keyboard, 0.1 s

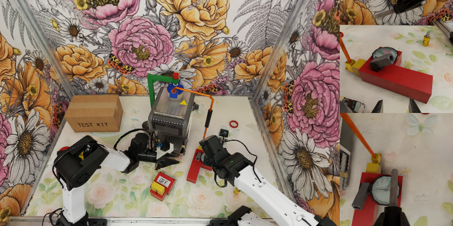R 187 723 368, 15 78 61, 96 4 -28, 17. L 21 788 384, 97 26 -2, -2 0 -100, 30. Camera 883, 0 77 64, 100 1 0

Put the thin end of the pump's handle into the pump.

R> a11 r1 s7 k1 x17
